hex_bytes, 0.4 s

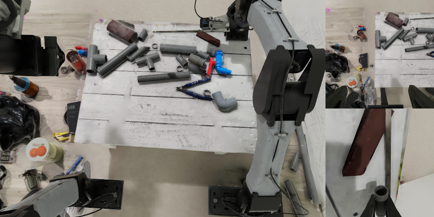R 223 687 477, 2 94 33, 5 -33 94, 16. L -256 414 234, 5 88 47, 100 -2 -6, 92. Camera 721, -1 96 29, 100 1 0

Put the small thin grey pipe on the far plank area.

8068057FE7F88067FFE66800800800800800800000
